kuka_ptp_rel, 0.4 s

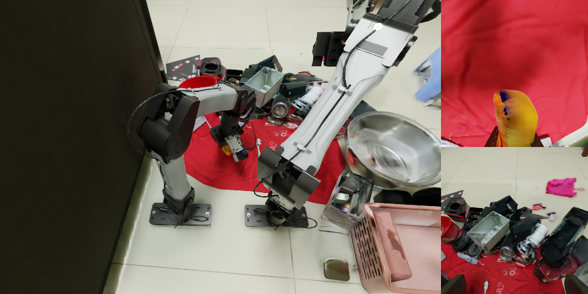R joints -40 69 105 -71 -35 -22, 262 -253 434, 88 0 -48, 0 -100 -1, 92. L joints -35 94 65 -64 -10 110, 238 21 78, 6 16 -98, -56 82 10, 24. Camera -251 0 730, 59 4 -81, 3 -100 -2

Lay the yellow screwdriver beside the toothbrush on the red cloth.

L: PTP_REL {A1 -12.00, A2 9.02, A3 8.88, A4 -9.38, A5 -1.49, A6 0.89}
L: GRIP(0.1)
